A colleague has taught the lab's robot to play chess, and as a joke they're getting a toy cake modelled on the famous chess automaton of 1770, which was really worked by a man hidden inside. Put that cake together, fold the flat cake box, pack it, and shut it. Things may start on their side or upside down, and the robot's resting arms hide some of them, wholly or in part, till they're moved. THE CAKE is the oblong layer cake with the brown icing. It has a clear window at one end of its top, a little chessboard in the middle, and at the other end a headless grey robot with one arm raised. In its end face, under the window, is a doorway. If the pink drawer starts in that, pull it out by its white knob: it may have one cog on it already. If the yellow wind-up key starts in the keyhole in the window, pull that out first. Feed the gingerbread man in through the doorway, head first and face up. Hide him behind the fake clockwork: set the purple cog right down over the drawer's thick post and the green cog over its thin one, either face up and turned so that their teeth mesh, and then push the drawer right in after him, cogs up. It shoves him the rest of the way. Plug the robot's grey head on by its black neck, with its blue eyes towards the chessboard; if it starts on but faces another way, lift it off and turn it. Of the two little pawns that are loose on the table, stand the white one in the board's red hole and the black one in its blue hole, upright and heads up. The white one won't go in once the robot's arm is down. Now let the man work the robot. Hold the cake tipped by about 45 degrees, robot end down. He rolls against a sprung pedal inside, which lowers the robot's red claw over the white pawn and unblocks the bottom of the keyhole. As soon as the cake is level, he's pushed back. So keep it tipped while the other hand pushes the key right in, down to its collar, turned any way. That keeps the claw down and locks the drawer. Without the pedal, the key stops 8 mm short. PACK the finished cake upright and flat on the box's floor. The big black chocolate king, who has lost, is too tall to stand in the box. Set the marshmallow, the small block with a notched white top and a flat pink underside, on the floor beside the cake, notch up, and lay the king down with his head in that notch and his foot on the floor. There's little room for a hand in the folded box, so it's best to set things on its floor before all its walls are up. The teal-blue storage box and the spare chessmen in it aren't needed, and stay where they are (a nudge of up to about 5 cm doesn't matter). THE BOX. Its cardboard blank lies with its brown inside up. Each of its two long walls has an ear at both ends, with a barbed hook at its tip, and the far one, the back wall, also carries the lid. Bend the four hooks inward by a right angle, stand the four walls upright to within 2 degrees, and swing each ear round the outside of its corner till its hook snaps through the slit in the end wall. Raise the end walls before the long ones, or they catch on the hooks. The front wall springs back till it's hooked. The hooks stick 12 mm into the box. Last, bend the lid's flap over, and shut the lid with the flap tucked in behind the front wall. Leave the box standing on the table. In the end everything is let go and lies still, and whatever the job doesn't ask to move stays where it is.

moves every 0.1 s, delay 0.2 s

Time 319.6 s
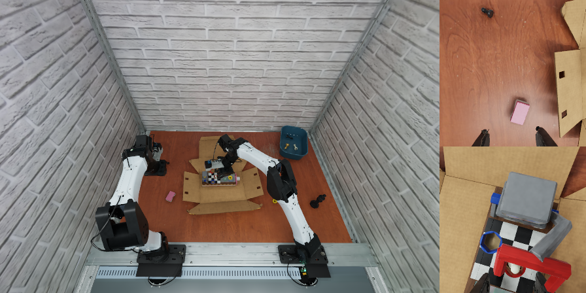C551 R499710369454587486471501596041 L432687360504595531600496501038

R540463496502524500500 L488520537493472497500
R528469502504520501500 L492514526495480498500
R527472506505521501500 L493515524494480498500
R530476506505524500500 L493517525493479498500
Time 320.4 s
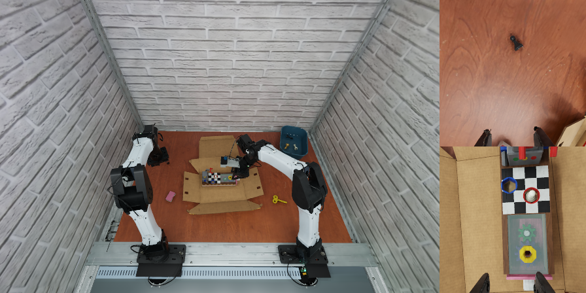C551 R520701363453588497504506600041 L427699380500598519590492543033

R532477504504522500500 L493520517490482498494
R534477504505524499500 L493523516489480497495
R528481502504520499500 L494518513490483498500
R532478502504522499500 L493523513489481498500
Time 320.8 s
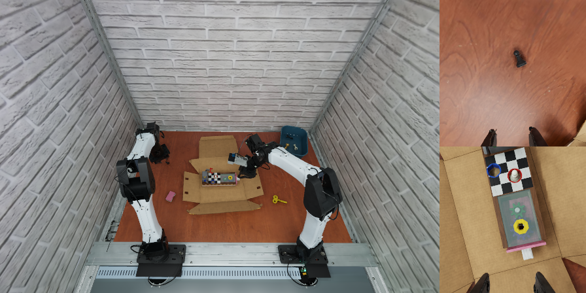C551 R529697363454589507523505597041 L425704388501599513581492558025

R535478502504525499500 L492524512487479497500
R530483501503521499500 L493519510489483497500
R534480501504523498500 L493523508488482497500
R536480500504524498500 L494524504485480496500
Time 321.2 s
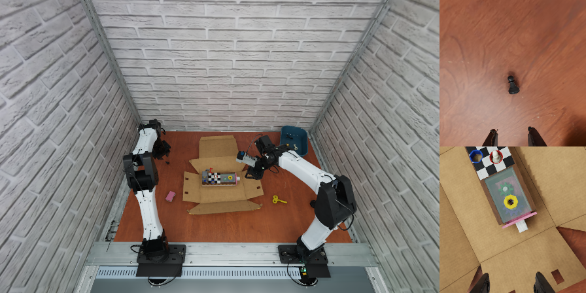C551 R538693361458589515542505591041 L424709397502600508570493571025

R531484499503520498500 L496519504488484496500
R535482499503522498500 L499517493489489497500
R538481498502524498500 L502512480489494497500
R533486496502520498500 L502505485492496499500
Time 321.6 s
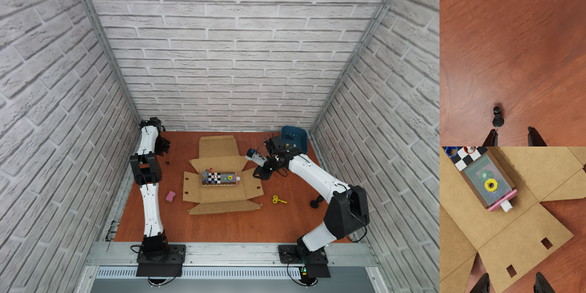C551 R547690360462590524559503581041 L421714405503600504558495581025

R537483495502522498500 L501505489494498499500
R539483494502524497500 L501505490494498499500
R532486494501520497500 L501505491495499499500
R537485494501523497500 L500505492495499499500
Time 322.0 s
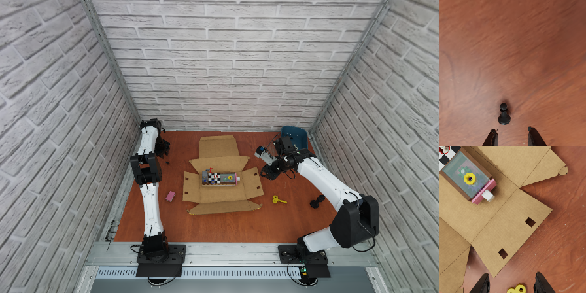C551 R557686359468590530573503568041 L421715403504600500556498583025

R539485492501524497500 L500505492495499500500
R534488493501521497500 L500505492495499500500
R534486493502520497500 L500506493495499500500
R531488493501519497500 L500506493496499499500
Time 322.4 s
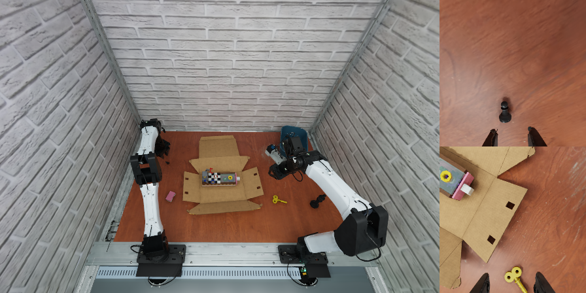C551 R567683358476591535585502552041 L422715402504600500556498583025

R531488493501519497500 L500506493496499499500
R527489494502516498500 L500507493495499499500
R523489495502514498500 L500507493495499500500
R520489496503512498500 L500507493496499500500
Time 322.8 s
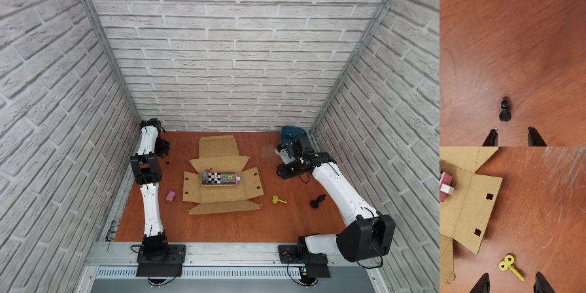C551 R575681356483591537593502538041 L422714402504600500556498583025

R518490496502511497500 L500509492495499500500
R517489497503510497500 L500509492495499499500
R516488497503510497500 L500507493496499499500
R516487498504510498500 L500507493496499499500
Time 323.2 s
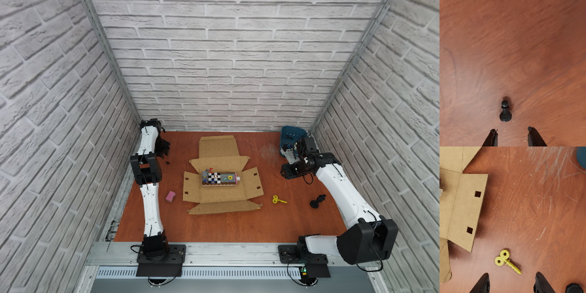C551 R579680355487592538596502529041 L422714402504600499556498583025

R516486498504509498500 L500507493496499500500
R514486499504508498500 L500507493496499500500
R511487500504506497500 L500507493496499500500
R508487501505505497500 L500505494496499500500
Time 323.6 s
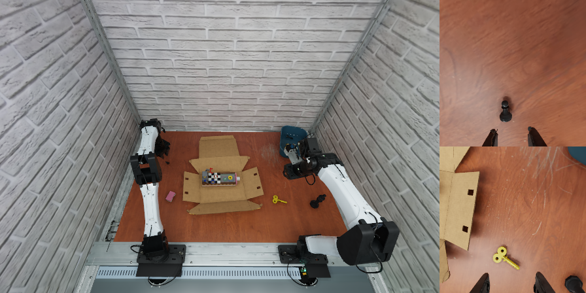C551 R582680354489592537597502523041 L422715402504600499556498583025

R507486502505504498500 L500505494496499500500
R506486502506504498500 L500505494496499500500
R506486502506504498500 L500505494496499499500
R506486502506504498500 L500505494496499499500
